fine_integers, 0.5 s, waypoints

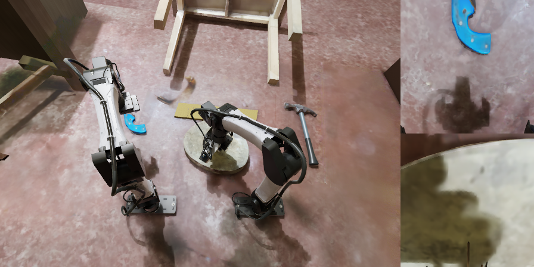R 227 -45 85, -2 0 -100, 55 83 -1, 21. L 287 325 243, 21 9 -97, 34 -94 -1, 90. Camera -162 40 915, 48 -1 -88, 2 -100 2
22686,-4548,8531,-9017,-29932,124,2113,28669,32484,24265,-30244,-5348,-3483,9033

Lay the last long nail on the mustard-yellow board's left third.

22596,-4947,6895,-9058,-29937,259,2150,28676,32469,24268,-30249,-5330,-3487,9155
